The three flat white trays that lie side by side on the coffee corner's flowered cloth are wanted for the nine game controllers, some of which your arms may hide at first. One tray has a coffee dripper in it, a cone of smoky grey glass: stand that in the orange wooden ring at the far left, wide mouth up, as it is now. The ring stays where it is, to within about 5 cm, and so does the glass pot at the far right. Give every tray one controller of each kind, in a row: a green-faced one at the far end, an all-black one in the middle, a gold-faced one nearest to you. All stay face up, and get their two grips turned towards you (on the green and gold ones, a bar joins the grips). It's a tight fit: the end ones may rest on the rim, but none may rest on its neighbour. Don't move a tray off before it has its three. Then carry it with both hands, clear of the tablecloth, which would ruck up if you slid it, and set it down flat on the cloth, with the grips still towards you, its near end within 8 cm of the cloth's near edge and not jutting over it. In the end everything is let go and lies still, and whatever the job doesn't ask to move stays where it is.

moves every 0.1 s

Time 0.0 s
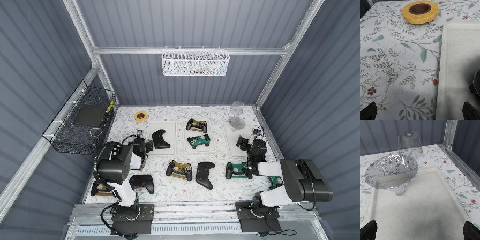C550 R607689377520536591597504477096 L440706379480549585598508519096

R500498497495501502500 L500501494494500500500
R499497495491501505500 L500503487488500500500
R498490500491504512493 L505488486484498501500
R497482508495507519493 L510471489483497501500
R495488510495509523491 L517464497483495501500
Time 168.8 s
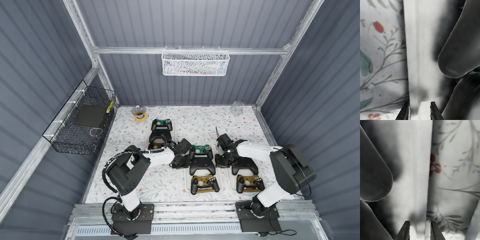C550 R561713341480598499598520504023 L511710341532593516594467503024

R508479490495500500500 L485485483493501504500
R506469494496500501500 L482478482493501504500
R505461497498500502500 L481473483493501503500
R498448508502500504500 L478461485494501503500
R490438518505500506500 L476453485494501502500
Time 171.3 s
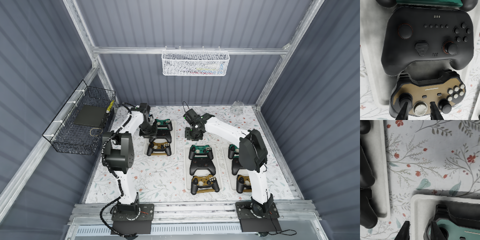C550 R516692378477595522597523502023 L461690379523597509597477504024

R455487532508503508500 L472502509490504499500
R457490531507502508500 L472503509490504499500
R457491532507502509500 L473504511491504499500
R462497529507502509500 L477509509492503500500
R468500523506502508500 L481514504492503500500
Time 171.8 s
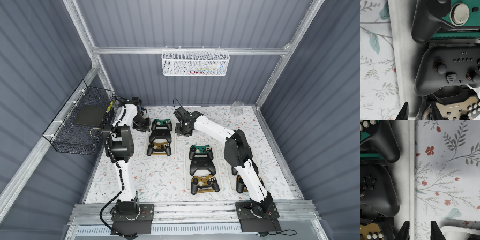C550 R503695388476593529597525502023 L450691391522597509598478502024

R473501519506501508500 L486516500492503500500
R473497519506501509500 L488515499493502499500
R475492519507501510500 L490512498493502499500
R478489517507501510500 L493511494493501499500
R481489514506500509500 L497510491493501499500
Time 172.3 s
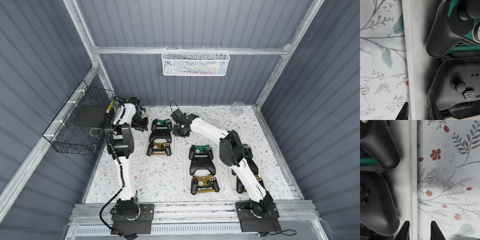C550 R500700391476592530597525501023 L446696395521598508598479501024

R483491512505500508500 L499511487493501498500
R484495510504500508500 L499512487493501498500
R485497509503500507500 L499514487492500498500
R486498508503499507500 L499517485491500498500
R486498507502499507500 L500517484491500498500
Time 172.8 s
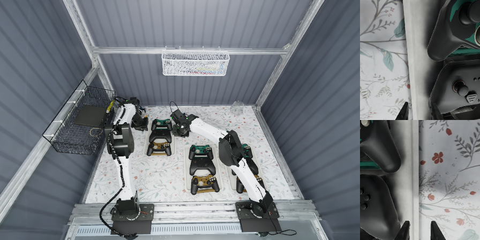C550 R499702392476592531597525501023 L445697396520597509598479500024

R487496506503499507500 L500516484491500498500
R487495507503499507500 L500513483491500498500
R487493507503499507500 L500512483491500498500
R486490507503499507500 L500512483491500498500
R486489507503499507500 L500512483491500498500
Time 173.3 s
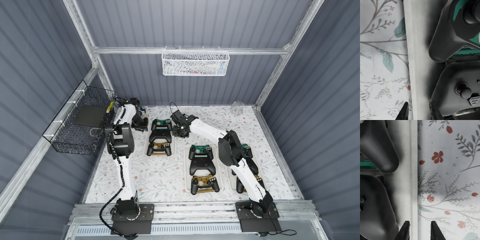C550 R499703392475592532597526501023 L445698396521598508598479500024

R487490506502499507500 L500511484491500498500
R489491505502499506500 L501507487493500498500
R491492504501500504500 L502502492496500499500
R495495503 L502498496
R497497501 L502498499
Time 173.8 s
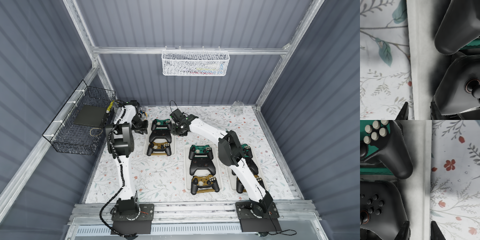C550 R496701394470589534595531502023 L445701392521598502598479502024

R501501498 L502498500
R502502498 L502497501
R502502498 L502497501
R502502498 L501497501
R502502498 L501497501
R502502498 L501497501
R502502498 L501497502
R502501499 L500497502
R502501499 L500497501
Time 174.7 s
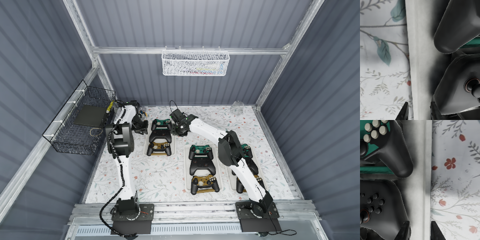C550 R496701393470590533595531502023 L445701392522598501598478502024

L500497501
L500497501
L500498501
R500508502501500501500 L499507504502500500500
R498515504502499502500 L498516506504500500500
R499522503 L498521505503500500500
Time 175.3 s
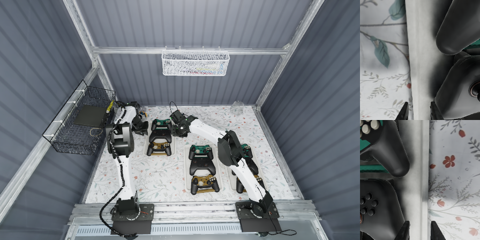C550 R496704393471590532595530501023 L445704391522598501598478502024

R499521504 L499521505
R498517505502500502500 L499516506503500500500
R497512506503500502500 L499516505
R497510506502500502500 L499515503
R498512504 L500514503500500500500
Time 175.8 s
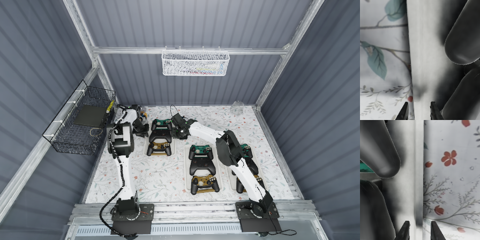C550 R496710393471590533595531501023 L445709392522598503598478501024

R499512502 L500513502
R499512502 L500512501
R499509501 L500512500
R499507502 L501512499
R499506502 L500510499
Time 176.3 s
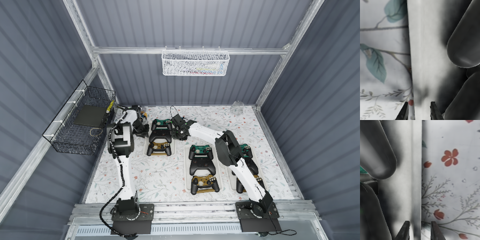C550 R496711393471590533595531501023 L445710392522598503598478501024

R499505501 L500509500
R500506501 L500509499
R500505501 L500509499
R501505500 L500509499
R502505499 L500509499
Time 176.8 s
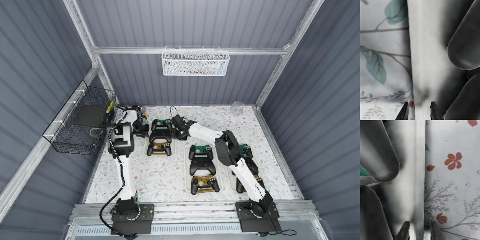C550 R495712394469589534595532502023 L445711392522598504598478501024

R502505498 L500508499
R503505497 L500505499
R503505498498500498476 L500501499499500500476
R503505497498499498476 L500501500499500500476
R503503498499499498491 L499501500499500500491
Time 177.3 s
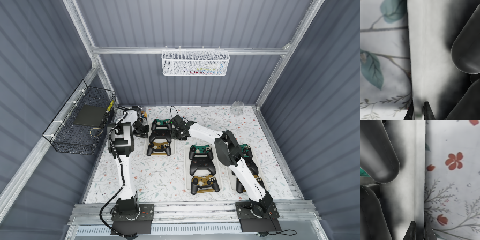C550 R495712394469589534595532502010 L445712392523597503597477502011

R503503498499500498491 L498501500499500501491
R503503498499500498491 L499501500499500501491
R503503498
R504498497498500498491 L499496499
R505494495497500497491 L499491497498500501491
R504487495497500497491 L500484497
R504480495497500497491 L500478497
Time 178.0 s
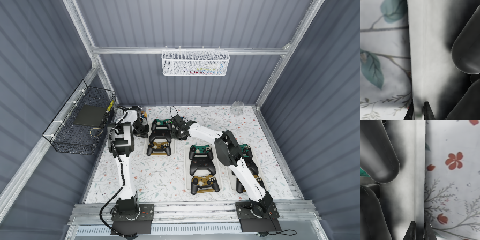C550 R495712393469589533595532502010 L445712392523597501597477502011

R502475497499500498491 L500474499500500501491
R501471499 L500470502502500501491
R500474502 L499472505504500502491
R499476504504500500491 L498475507505500502491
R499479505505500501491 L498477508506500502491
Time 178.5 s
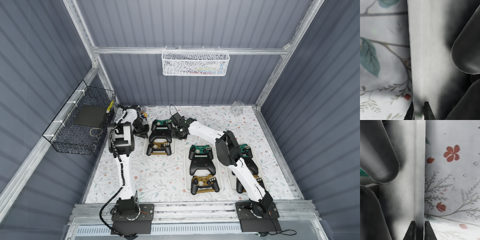C550 R495709392471591529595530501010 L446710390524597497597476504011

R499480506505500501491 L498477509507500502491
R499480505505500501491 L498477509507500502491
R498480505505500501491 L498478509506500502491
R499480505505500501491 L498478509506500502491
R499481505505500501491 L498479509506500502491
R500482504504500500491 L499481507506500501491
R501483503504500499491 L500483505505500501491
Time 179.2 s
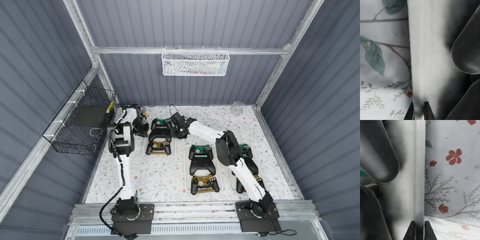C550 R495708393470590531595532501010 L445707391523597499597477503011

R501485503503500499491 L500485505505500501491
R501490501 L501490504503500500491
R502496500 L501497502
R502501499 L501503501
R501503499 L501504500
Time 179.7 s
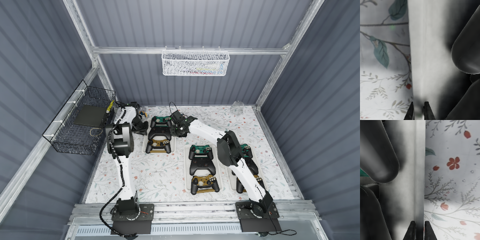C550 R495704393470589533595531502010 L445703392522597502597478502011

R501503499 L501504500
R501503499 L501504500
R501503499 L500504500
R500503499 L500504500
R501503499 L500504500
R500503499 L500504500
R500503499 L500504500
R500503499 L499504500
R498501491501500501491 L499504493502500501491
R495499482502500503491 L499504485503500501491
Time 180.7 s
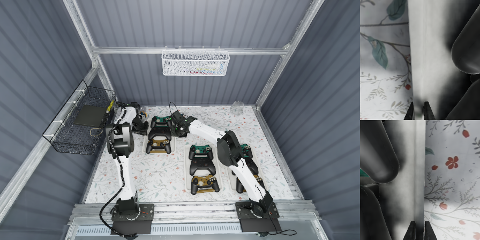C550 R495705392471590533595530502010 L446705391523597501597477502011

R495499468502499503491 L500504471503500501490
R493493461503499504491 L498497463504499501491
R492488464504499504490 L496491465506499502491
R491488464504499505490 L496491465505499502491
R491492464503499505490 L497495465504499502491
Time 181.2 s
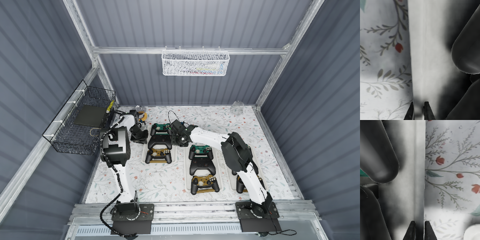C550 R497705376472590533596529501010 L447704375523597501597477502011

R492497461502499504490 L497500462
R492498458501499504490 L497502458
R492498457501499504490 L497501457501499501491
R493498458501499504490 L498501458
R494499458501499504490 L498501457
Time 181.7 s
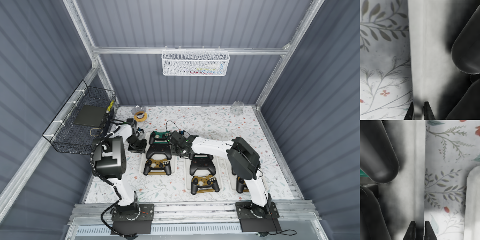C550 R497704359472590533596529502010 L447704358523597502597477502011

R494500456501499504490 L498503455
R494501457500499504490 L499504456
R494505457500499504490 L499509457
R494509457500499504490 L499513458
R494515469499499504490 L499520472
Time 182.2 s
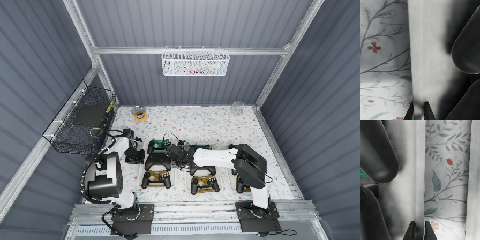C550 R497705343471590534595530502010 L447704341522597503597478502011

R493519483499499504490 L498524485500499500490
R494521494499499503490 L498526495
R494523497 L498528496500499500490
R494521497498498502490 L498524495498499500490
R494518496497498502490 L497520493497499501490
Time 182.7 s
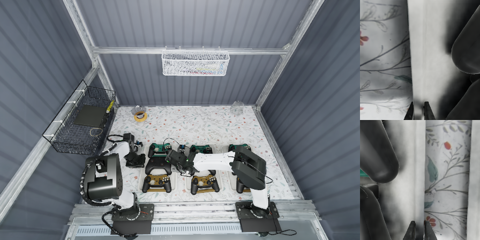C550 R498709340472589535596529502010 L448709339524597504597476501011

R494514496497498502490 L497516493497499501490
R494513496497498503490 L497514493497499501490
R494513496497498503490 L497514492497499501490
R494513496497498503490 L496514492497499501490
R494513496497498502490 L496514492497499501490
R493512496497498503490 L496513493496499501490
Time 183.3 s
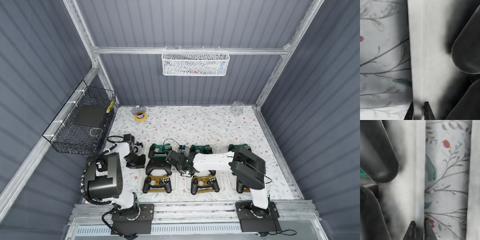C550 R498711340473590535596528502010 L448711338524597503597476502011

R493509497497498503514 L495508494497499502515
R495504498498499503514 L495503495497499502514
R497500499499499503512 L496500495498499501512
R499500499 L499499491496500500500
R501497497498501501500 L500496490495500499500
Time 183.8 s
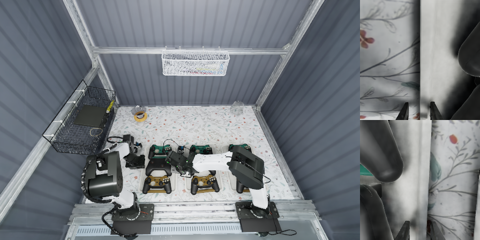C550 R497712340471590534596529504023 L446712339522597504598478503024

R504494496 L501492488495500499500
R507488493 L500485486494501498500
R510482491497501499500 L500477486494501498500
R512472489497501499508 L501467484493501498507
R510464490497501499508 L504462482493501497507
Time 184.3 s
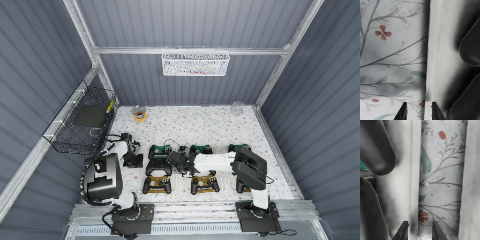C550 R500709338474591532597526505028 L444707338519598503598481504029

R508449491498502501517 L506450482493501496517
R506438492498502502513 L506441481493501495513
R498434496500502506513 L505443489496502495514
R493437498501502508507 L505451494499502496507
R495458498500503506500 L507471489497502495500
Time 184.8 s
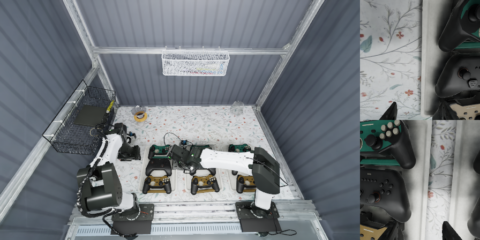C550 R500691336472590533596528506049 L442688341518598507598482503050

R498476498499503504500 L509485486495502495500
R500487498499503502500 L510492485495502495500
R499488499499503503500 L510492487496501495500
R498487500499503504500 L509492489497501495500
R497486501500503504500 L509492490497501495500
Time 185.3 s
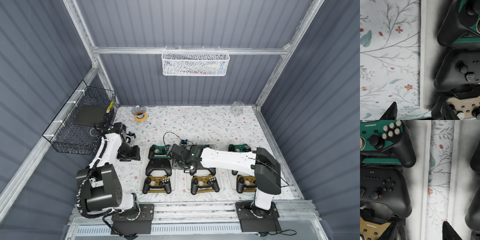C550 R501689336473591532596527505049 L442687339519598504598481504050

R496486501500503505500 L509493492498501496500
R496487501500502504500 L508494495498501496500
R497491501500501503500 L506496497499501497500
R498496500 L504498499
L502500500
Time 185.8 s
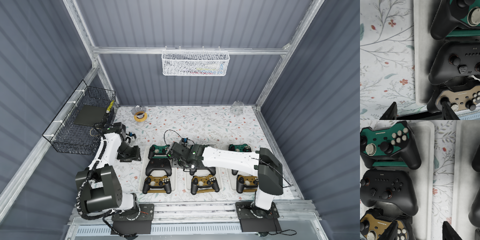C550 R500686336470590533595531503049 L444685337522598502597478503050

R500502499
R500502500
R500502500
R501502500
hold
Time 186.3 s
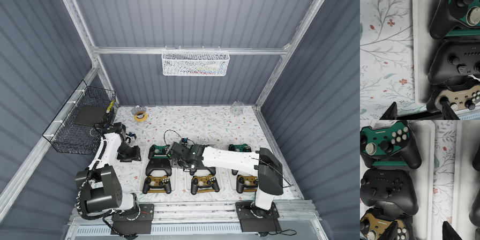C550 R500686336470590533595531503049 L444685337522597502597478503050

hold
hold
hold
R501502500
R501502500
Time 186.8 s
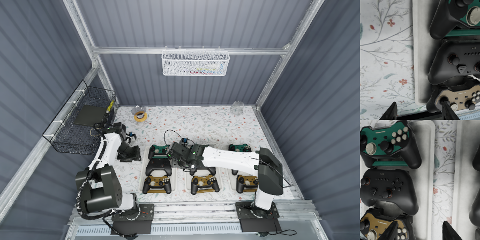C550 R500686336470590533595531503049 L444685337522597502597478503050

hold
hold
hold
hold
hold
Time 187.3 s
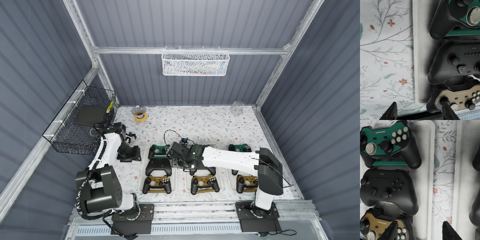C550 R500686336470590533595531503049 L444685337522597502597478503050

done
